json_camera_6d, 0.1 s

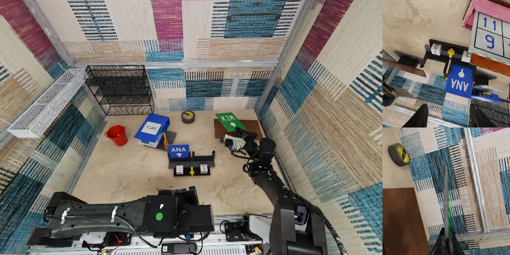R 225 9 721, -34 -69 63, 21 -71 -67, 4. L -19 234 537, 14 0 99, -96 25 14, 54. Camera 784, -1 -65 -76
{"right": {"position": [0.225, 0.009, 0.721], "rotation": [-0.914, 0.094, -0.395, 0.215, -0.713, -0.667], "gripper": 0.004}, "left": {"position": [-0.019, 0.234, 0.537], "rotation": [0.249, 0.968, -0.032, -0.958, 0.251, 0.141], "gripper": 0.054}}

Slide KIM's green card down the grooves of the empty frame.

{"right": {"position": [0.161, 0.000, 0.659], "rotation": [-0.765, 0.244, -0.596, 0.316, -0.664, -0.678], "gripper": 0.000}, "left": {"position": [-0.041, 0.191, 0.534], "rotation": [0.615, 0.732, -0.294, -0.762, 0.648, 0.019], "gripper": 0.054}}
